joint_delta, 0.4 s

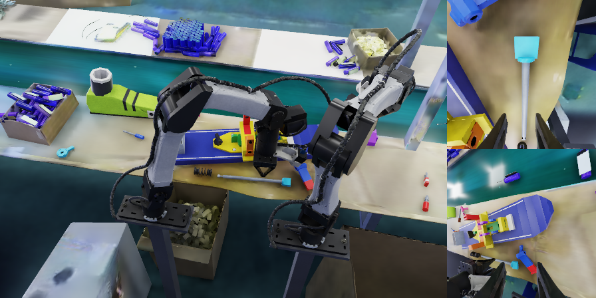R joints -29 81 72 -71 -35 -19, 281 -268 189, 41 43 -81, -1 -88 -48, 38. L joints -59 106 77 -60 0 28, 174 -68 56, 0 1 -100, -100 -5 0, 35. Camera -579 -89 970, 66 12 -74, 19 -98 0

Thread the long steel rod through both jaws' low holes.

R502499500504502503501 L496509450571514496501
